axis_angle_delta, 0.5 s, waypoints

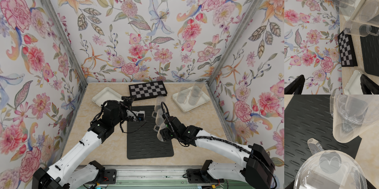R 234 -95 115, 51 26 -82, 44 -90 -2, 73. L 311 102 289, 77 -55 -33, -38 2 -92, 91. Camera -121 59 901, 64 -1 -77, -1 -100 0

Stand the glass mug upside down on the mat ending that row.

right position: -0.2 -0.3 -0.6; rotation: -0.90 -0.04 0.44 0.9; gripper: 3.2
left position: 0.0 0.0 0.0; gripper: 9.2
